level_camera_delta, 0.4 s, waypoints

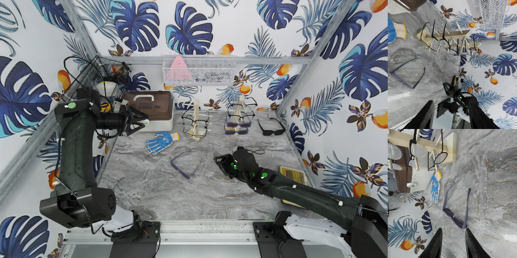R 115 650 322, -55 58 60, 51 80 -30, 32. L -197 438 390, 74 51 44, 49 -86 17, 47. Camera 794, 0 78 62, 100 0 0

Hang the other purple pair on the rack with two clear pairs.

R402569474519537504499 L500500500500500500499
